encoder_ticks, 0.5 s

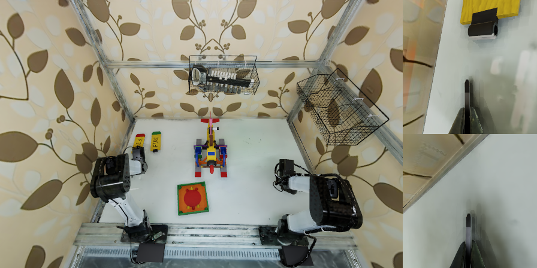R joints -8 85 24 -1 37 106, 245 -441 18, 27 -64 -72, -74 33 -58, 5. L joints 12 102 37 8 -30 15, 334 459 16, 38 59 -71, 21 -80 -56, 4. Camera -124 31 871, 64 3 -77, 2 -100 -2
1953,3021,2318,2035,2470,3251,5,2186,3203,2469,2141,1702,2224,4

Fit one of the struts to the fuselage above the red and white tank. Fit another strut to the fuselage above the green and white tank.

1975,3012,2223,2223,2551,3221,0,2139,3236,2455,2228,1569,2266,0
